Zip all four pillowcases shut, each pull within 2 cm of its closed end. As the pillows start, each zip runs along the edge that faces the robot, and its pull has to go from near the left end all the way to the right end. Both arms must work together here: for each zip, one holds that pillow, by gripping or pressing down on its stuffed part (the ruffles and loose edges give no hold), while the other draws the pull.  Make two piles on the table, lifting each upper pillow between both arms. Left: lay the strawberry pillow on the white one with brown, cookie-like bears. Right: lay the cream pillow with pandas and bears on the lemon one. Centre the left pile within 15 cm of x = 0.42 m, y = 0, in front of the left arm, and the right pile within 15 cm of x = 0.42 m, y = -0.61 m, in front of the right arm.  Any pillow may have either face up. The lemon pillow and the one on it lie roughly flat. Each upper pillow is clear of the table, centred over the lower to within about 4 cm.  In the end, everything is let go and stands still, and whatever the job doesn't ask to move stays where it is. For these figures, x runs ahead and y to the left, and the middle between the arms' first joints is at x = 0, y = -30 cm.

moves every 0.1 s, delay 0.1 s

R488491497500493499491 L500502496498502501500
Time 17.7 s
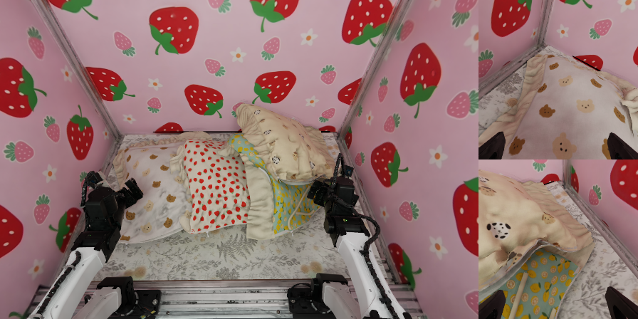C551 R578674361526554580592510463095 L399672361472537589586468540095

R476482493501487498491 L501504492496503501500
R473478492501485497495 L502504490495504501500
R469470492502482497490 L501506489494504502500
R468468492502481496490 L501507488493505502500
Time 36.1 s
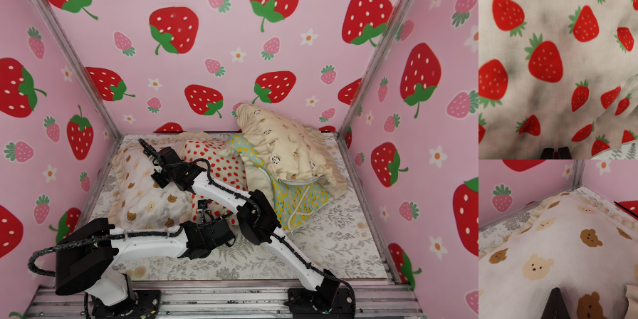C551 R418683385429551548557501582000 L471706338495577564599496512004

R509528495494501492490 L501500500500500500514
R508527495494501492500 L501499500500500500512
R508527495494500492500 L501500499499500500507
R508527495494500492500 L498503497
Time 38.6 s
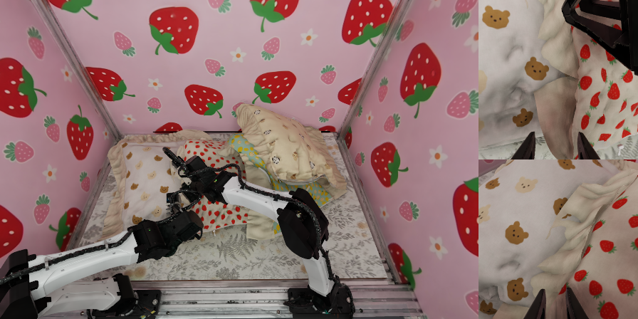C551 R455681365446571546564499577021 L450689337497574568599490514040

R527434500510509514508 L469505495495503504512
R526433500511509514508 L481505501494504502512
R530441498510510513500 L488505510493504501506
R539447493508511511500 L489501519494502498500
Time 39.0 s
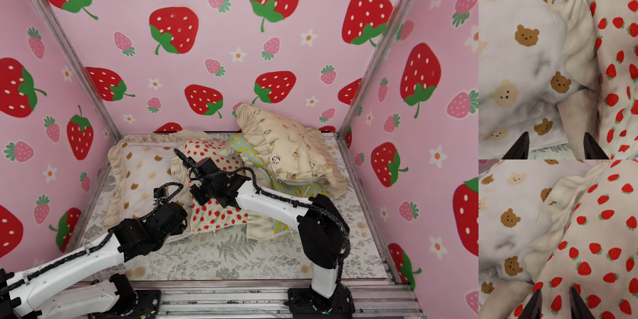C551 R464676361448569550569499573028 L441687341496574567598491517051

R543444492509512512508 L498492526496503494512
R543442492509512512508 L505486530498504492512
R544446491509512511505 L507485532499504491506
R542458491508513510509 L508486533499504490512
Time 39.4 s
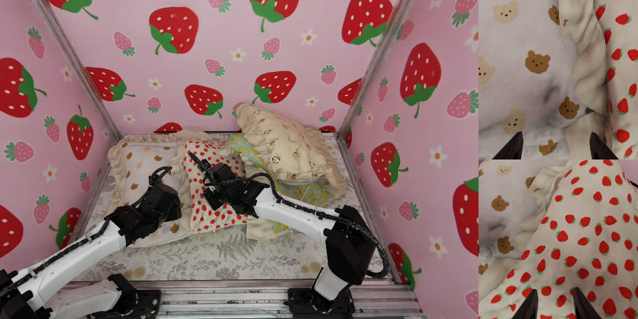C551 R476671357451567555574498568035 L439683350497575566597487519062

R541471490508514510509 L507486534499503490512
R537478490508514510505 L507486533499503490507
R532485492510515511509 L508485532500503490512
R525486494512515513509 L507486531500503490512
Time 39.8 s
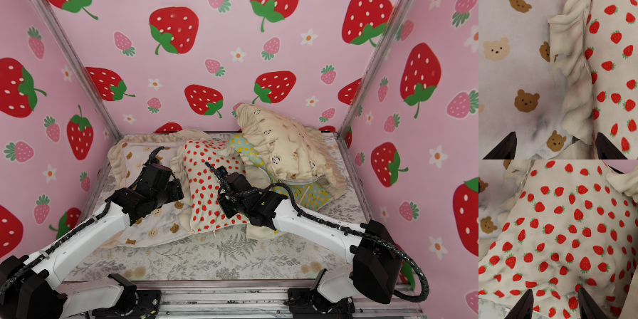C551 R489674352458568560580496560046 L439678363502575567595479521077

R522489494514515514500 L507486532499502489506
R519489494514515515509 L508488533499502489510
R518488496515516516508 L509490533499502489510
R517487498515517517500 L509493532499502490505
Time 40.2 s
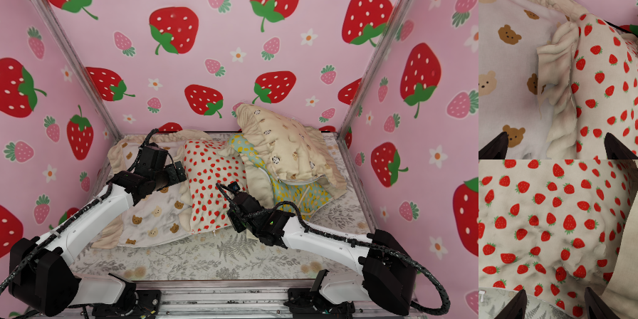C551 R499686346467568566586492551058 L440673375507573567593471522092

R516489499515517517509 L511500533500502490500
R515491499515517517509 L513506534500501490500
R514491500515517517505 L514511533500501490500
R508493505515516517500 L515512536500500489500
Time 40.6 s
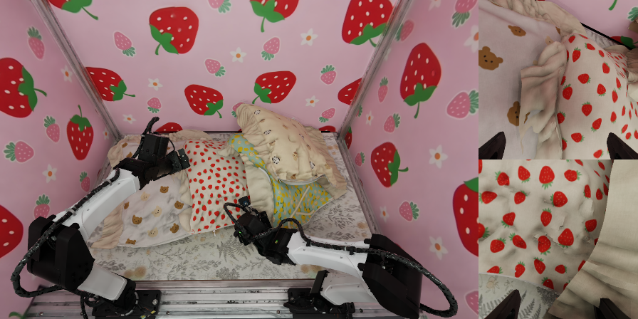C551 R507696341475564572591489540068 L442673387512573568591465522094

R502494510515514518500 L515510537501499489500
R497495513514513517500 L514508535501499489500
R493487513512510517500 L511505524501500491500
R489481514512509518500 L509504519501500491500
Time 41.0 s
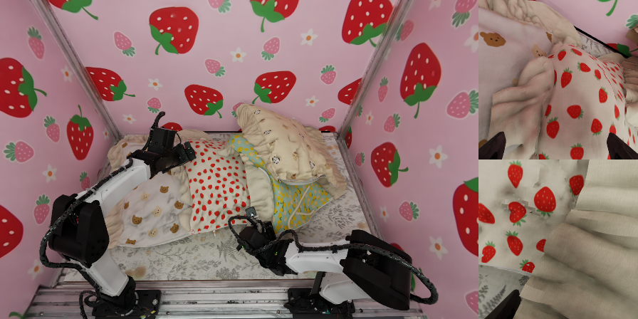C551 R512707340483561577594488531068 L446677398515572568588459523094

R487479515512508518500 L508503517501500492500
R489484513510507515500 L508504517500500492500
R490485511509506514500 L507506515499500493500
R489481511510505514500 L506506512499500494500
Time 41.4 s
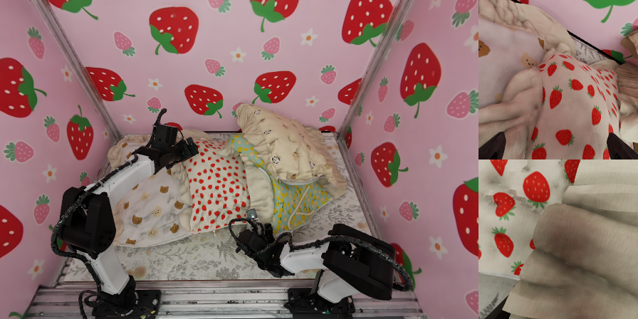C551 R512711341485558580596490526068 L448678405518570569586454523094

R489480511510505514500 L505505509499500494500
R489480511509505513500 L504504508499500495500
R489480511509505513500 L504504508499500495500
R489480510509505513500 L504504508499500495500
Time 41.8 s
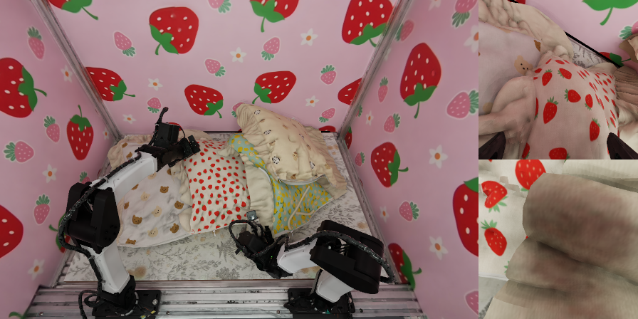C551 R512713342485557581597490524068 L449679408519569569585453524094

R489480510508504513500 L503505506499501495500
R490477509508504513500 L503505503499501496500
R490475509508503512500 L502504501499501496500
R490475509508503512500 L502503501499501496500
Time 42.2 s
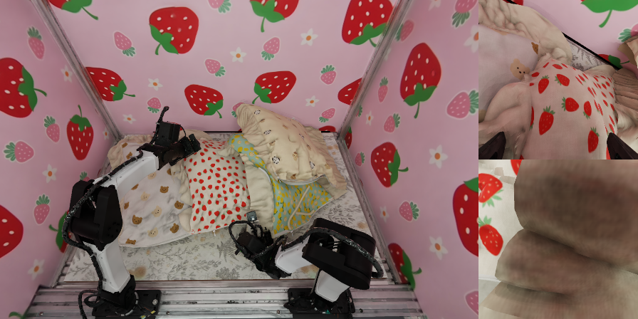C551 R511714342485556582597491523068 L450680410520569570584452524094

R491475508507503511500 L502503500499501496500
R491476508507503511500 L502503500498501497500
R492476508507503510500 L501504500498501497500
R492477507506503510500 L501504499498500497500
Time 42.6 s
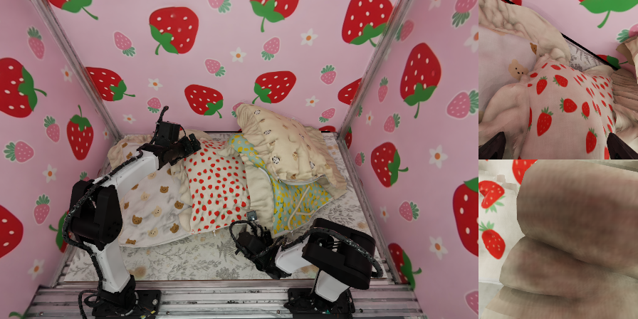C551 R511713343484554583597494522068 L450679410521569570584450524094

R493481506505502508500 L501504498
R495488504503501505500 L501502498
R496495502 L500503498
R497498501 L500503499
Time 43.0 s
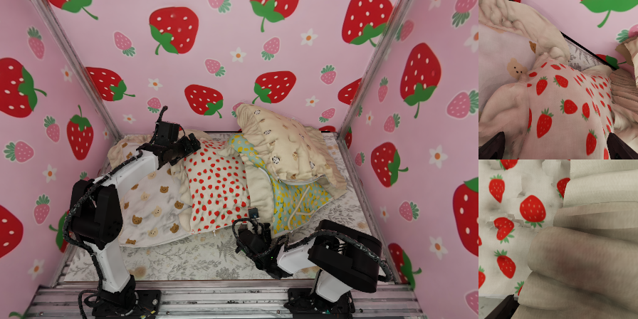C551 R510709344483549585598499520068 L450680410522569569582449524094

R498499500 L499503499
R498499500 L499502499
R498499500 L499503499
L499502499
L499502499
